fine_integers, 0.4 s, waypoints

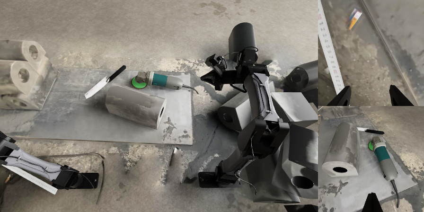R 400 -254 289, 37 78 -51, 90 -43 -1, 0. L 169 744 68, 10 18 -98, 84 -54 -2, 57. Camera -107 -39 904, 51 -1 -86, -1 -100 1
40019,-25407,28932,-19833,-12507,-11254,0,16914,74423,6823,-26510,-14388,-2618,5698

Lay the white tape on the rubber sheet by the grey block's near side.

40016,-25404,29035,-19803,-12528,-11203,0,15467,86066,6635,-24749,-15777,-4281,4742
